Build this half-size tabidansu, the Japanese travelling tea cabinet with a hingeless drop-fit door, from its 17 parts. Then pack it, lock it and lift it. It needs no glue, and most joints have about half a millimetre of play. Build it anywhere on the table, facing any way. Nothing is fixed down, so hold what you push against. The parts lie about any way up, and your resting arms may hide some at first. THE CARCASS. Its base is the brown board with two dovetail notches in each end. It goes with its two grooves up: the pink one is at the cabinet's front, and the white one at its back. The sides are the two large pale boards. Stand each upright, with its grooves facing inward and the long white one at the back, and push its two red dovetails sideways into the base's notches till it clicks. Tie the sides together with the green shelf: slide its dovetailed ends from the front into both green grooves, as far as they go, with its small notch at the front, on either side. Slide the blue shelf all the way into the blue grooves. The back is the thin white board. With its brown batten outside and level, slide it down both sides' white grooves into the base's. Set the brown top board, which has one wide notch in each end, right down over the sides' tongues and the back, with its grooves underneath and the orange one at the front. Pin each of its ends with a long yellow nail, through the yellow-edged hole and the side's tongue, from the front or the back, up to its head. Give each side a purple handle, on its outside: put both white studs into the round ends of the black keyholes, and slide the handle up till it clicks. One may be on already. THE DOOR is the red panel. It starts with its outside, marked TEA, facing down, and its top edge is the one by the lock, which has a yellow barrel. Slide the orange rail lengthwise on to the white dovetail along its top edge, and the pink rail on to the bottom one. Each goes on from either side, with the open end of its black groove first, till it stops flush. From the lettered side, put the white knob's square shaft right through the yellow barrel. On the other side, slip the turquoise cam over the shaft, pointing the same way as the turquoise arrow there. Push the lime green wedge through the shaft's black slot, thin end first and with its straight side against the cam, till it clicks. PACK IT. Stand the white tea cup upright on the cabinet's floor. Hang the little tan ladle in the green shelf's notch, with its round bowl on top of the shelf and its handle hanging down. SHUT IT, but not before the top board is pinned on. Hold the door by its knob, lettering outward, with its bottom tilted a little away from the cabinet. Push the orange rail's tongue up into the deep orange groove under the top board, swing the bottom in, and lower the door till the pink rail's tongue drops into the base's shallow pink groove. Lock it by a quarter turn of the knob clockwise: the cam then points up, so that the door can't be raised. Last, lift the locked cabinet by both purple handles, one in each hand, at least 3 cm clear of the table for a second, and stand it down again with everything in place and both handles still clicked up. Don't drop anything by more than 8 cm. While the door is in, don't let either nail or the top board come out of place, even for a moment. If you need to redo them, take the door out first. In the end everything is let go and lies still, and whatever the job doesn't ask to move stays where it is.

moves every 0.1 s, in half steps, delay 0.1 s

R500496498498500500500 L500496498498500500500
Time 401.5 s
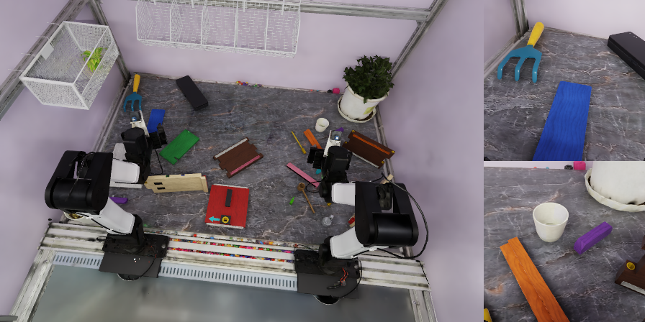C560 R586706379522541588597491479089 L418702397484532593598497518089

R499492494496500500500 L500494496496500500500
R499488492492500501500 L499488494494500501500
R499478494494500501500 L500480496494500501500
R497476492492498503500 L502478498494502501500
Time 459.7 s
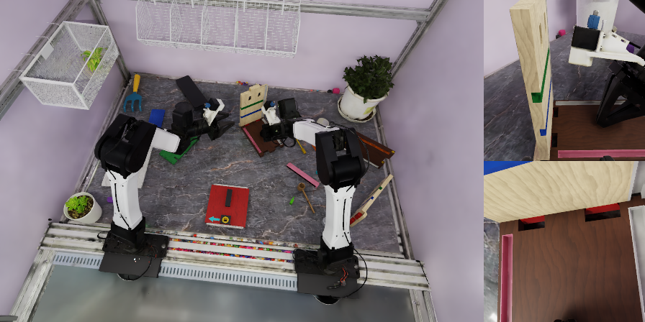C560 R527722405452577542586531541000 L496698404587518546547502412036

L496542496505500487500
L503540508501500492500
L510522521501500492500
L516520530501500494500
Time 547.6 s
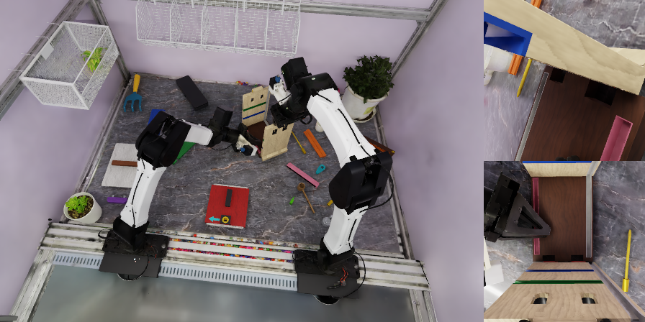C560 R538675385484593535591499542040 L525722395591541504466579449000

R495508513
R495506513
R497504512
R497500510
R497496508
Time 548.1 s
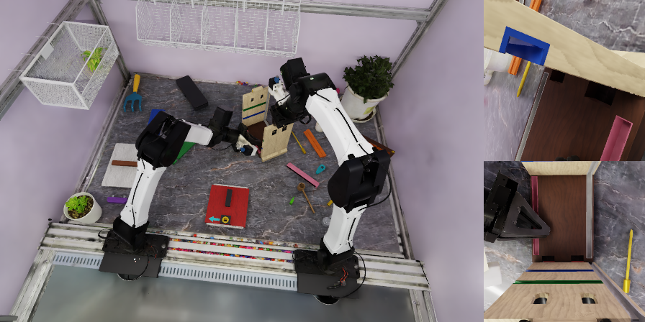C560 R538677385485593534591500542040 L525722395591541504466579449000

R497496508
R497496508
R497496508
R497496508
R497496508
R497496506
R499496506
R499496506
R499496506
R499496506
R499496506
R499496506
R499496506
R499498506 L500502498
R498498504 L500502496
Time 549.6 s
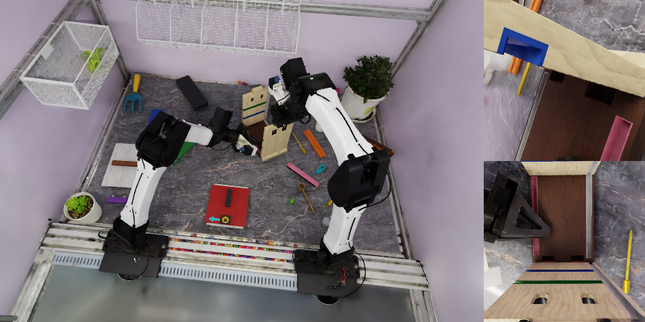C560 R538677386485593534591499542040 L525722395591542505467579449000

R498498504 L500502496
R498498504 L500502496
R498498504 L500502496
R498498504 L499502494
R502498500 L499502494
R504500496 L499502494
R505500491502500500490 L499502494
R509500487 L499502494
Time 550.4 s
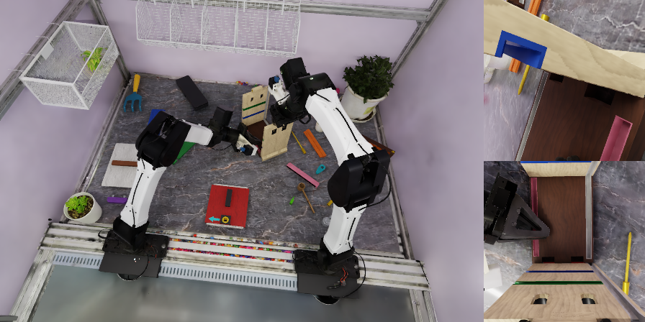C560 R537677386485592535591499542040 L525722396591542505467579449000

R510498483502498500490 L499504494
R510498481 L499502494
R510498483 L499502494
R509498487 L499502494
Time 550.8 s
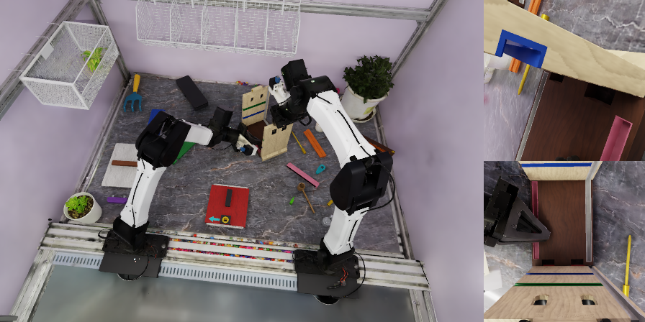C560 R537677386484591537590499543040 L525722396591542505467579449000

R507498487 L499502494
R507498489 L499502494
R507498491 L499502494
R505498493 L499502494
R505498491 L499502494
R505498491 L499502492
R505498493 L499502492
R505498493 L499504494
R505498491 L499502494
R505498493 L499502492
R505498493 L499502492
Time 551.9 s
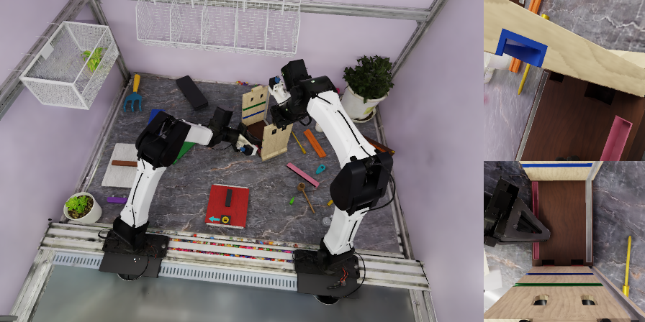C560 R537676386483591537590499543040 L525722396591542505467579449000

R505498491 L499502492
R503502492 L499502492
R503504492 L499502492
R503504492 L499502494
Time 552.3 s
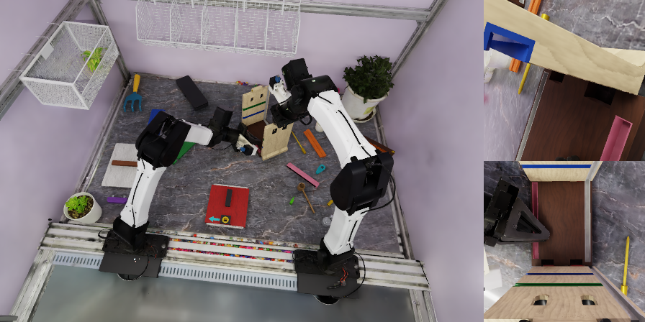C560 R538676386483591537590499543040 L525722396591542506467579449000

R501504492 L499502494
R501504492 L500500496
R501504492 L502502496
R501504492 L500502496
R501504492
R501504492
R501504494 L502502496
R501504494
R501504494
R501504494
R501504494
R501506494
R501506494
R501506494
R501506494500500500490
R502506496504500502490
R502506496
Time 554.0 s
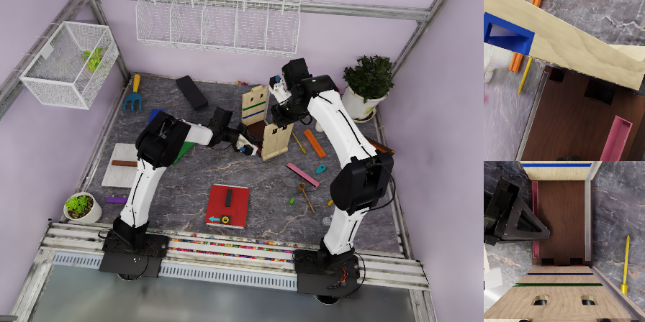C560 R538676386484592537590499543040 L525722396591542506467579449000

R502498498506500501490
hold
hold
hold
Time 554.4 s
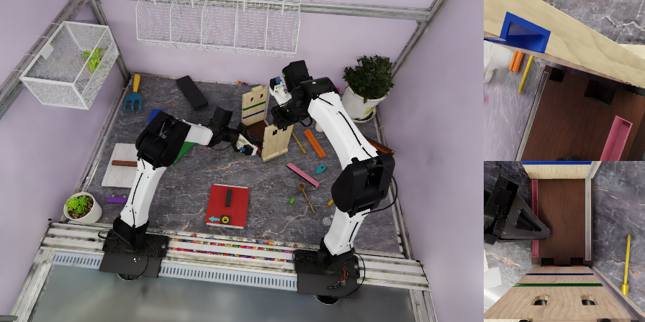C560 R538677385483591537590499543040 L525722396591542506467579449000

hold
hold
hold
R500498504
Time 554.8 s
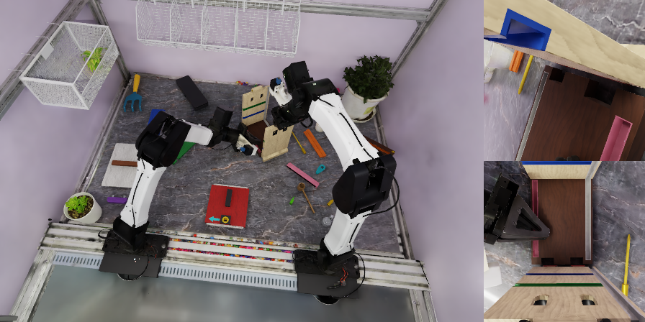C560 R538676385483591538590499543040 L525722396591542506467579449000

R500496502
R500496504
R500496504
R500498504
R498498504
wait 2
